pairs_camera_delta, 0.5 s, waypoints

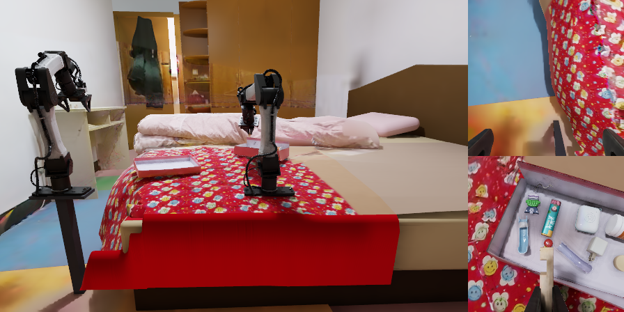R 88 -127 1388, 13 61 78, 98 5 -20, 10. L -731 -219 1206, -1 73 68, 100 1 0, 94. Camera 404, 0 -97 -26

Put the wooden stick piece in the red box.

R: position x=+7 y=-4 z=-4 rotation rx=+0.1 ry=+1.1 rz=-0.1 grip=-7 | L: position x=+0 y=+0 z=+0 grip=+1
